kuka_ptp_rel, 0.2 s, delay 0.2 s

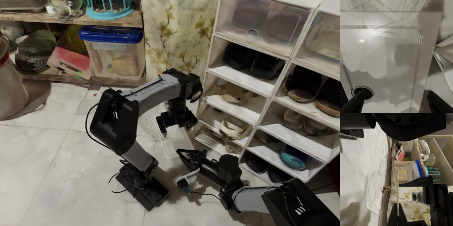R joints 69 133 66 65 -28 -90, 138 255 114, -11 99 -2, 1 2 100, 2. L joints 3 73 58 -75 1 -58, 193 320 126, -1 0 -100, 88 -48 0, 90. Camera -196 5 786, 50 45 -74, 67 -74 0

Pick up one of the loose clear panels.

R: GRIP(0.0)
L: PTP_REL {A1 -0.06, A2 -0.10, A3 -0.48, A4 0.31, A5 0.00, A6 -0.07}
L: GRIP(91.1)
